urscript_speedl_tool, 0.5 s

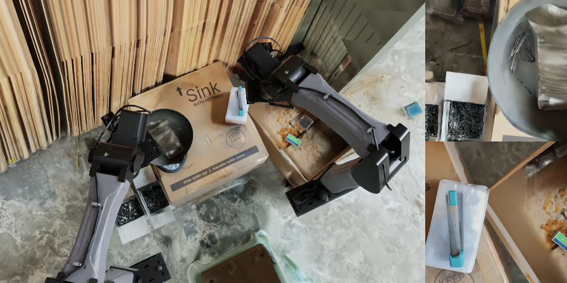R 135 865 368, -2 95 33, 100 0 7, 60. L -196 855 189, -10 96 26, 84 -6 54, 71. Camera 1243, 0 97 25, 100 0 0

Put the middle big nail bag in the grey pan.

speedl(in_tool([0.000, 0.000, 0.000, 0.00, 0.00, 0.00]), a=5) # right
rq_move(88) # right
speedl(in_tool([-0.001, -0.001, -0.002, 0.00, 0.00, 0.00]), a=5) # left
rq_move(59) # left
